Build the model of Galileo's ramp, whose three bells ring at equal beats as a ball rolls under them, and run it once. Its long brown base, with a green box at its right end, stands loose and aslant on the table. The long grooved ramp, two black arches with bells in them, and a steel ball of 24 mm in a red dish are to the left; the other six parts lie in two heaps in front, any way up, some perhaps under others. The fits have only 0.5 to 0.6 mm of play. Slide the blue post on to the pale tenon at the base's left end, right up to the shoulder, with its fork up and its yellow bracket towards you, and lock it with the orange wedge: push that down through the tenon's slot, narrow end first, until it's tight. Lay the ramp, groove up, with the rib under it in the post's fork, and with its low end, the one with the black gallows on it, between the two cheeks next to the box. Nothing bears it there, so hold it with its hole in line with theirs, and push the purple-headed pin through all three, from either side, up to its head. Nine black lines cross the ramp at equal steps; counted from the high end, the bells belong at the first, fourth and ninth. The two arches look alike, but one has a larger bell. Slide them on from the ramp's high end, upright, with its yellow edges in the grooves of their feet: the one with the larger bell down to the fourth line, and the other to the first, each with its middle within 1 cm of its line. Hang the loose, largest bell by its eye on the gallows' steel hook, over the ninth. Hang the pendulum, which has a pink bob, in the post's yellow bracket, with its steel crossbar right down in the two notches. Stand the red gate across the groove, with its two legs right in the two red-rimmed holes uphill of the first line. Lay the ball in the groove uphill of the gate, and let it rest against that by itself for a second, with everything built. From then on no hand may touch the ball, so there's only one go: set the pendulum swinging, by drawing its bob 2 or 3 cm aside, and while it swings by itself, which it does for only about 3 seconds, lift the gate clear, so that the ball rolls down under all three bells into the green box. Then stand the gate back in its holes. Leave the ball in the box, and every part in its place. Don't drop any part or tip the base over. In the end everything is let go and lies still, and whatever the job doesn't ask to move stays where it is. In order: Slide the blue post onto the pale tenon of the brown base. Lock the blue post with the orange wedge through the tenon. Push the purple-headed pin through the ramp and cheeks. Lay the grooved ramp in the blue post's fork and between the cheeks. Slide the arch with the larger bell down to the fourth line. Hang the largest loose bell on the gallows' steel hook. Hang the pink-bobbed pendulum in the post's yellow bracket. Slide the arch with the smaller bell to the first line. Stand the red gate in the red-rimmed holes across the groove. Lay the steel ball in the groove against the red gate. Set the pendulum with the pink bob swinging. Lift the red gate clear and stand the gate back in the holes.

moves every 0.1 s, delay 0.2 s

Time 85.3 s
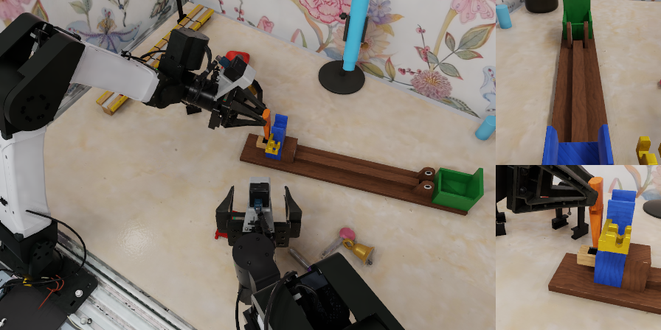C556 R503657344503513599600498497094 L507650378592525471469503405023

L499509499498499503490
L499509499498499503490
L499508499497499503490
L499508499497499503490
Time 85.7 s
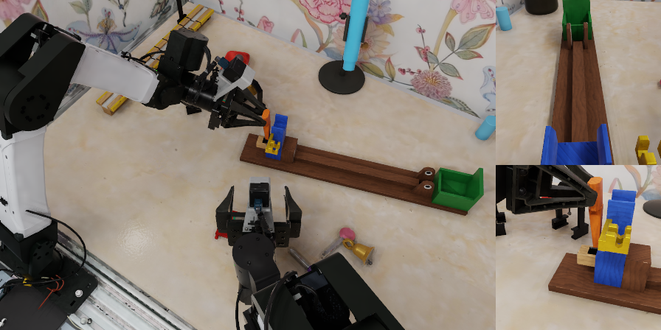C556 R503657344503513599600498497094 L507650378593524471469503405023

L499508499497499503490
L499508499498499503490
L499508499498499503490
L499508499498499503490
L499507499497499504490
L499505499496498504490
L499502499496499503490
L499500499496499503490
L499500498496499503490
L499500499497499503490
L499500499496499503490
L499500499497499503490
L499500499497499503490
L499500499496499503490
L499500498497499503490
L499500498497499503490
L499500498497499503490
L499500498497499502490
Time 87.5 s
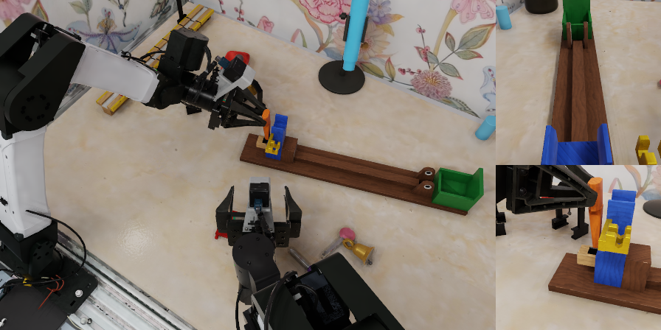C556 R503657344503513599600498497094 L507650379592525471470502405023

L499500498497499502490
L499500498497499502490
L499500498497499502490
L499500498497499503490
L498500497497499503490
L498501497497498503490
L498501497497498503490
L498502497497499503490
L498502497497499503490
L498503497497499503490
L498504497497499503490
L498505497497499503490
L498505497497499503490
L498506497497499503490
L498507497497499503490
L498508497497499503490
L498509497497499503490
L498508497497499503490
L498508497497499503490
L498508496497499503490
L498508497497499503490
L498508497497499503490
L498508497497499503490
L498508497497499503490
L498508497497499503490
L498508497497499503490
L498508497497499503490
L498508497497499503490
L498508497497499503490
L498508497497499503490
L498506497497499503490
L499500498497499502490
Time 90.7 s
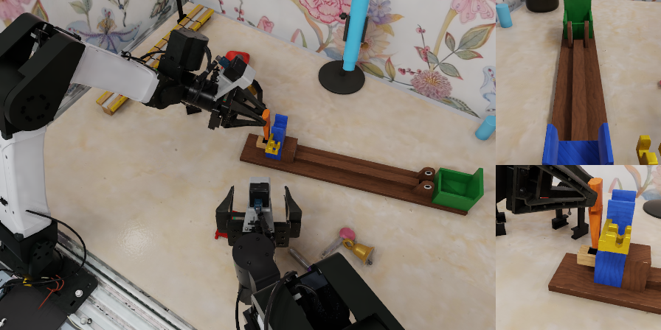C556 R503657344503513599600498497094 L507651379592526472470501404023

L499498498497500501490
L500495499498500501490
L500495498
L500496499
L500496499
L500495499
L499495499
L500495499
L499496499
L499496499
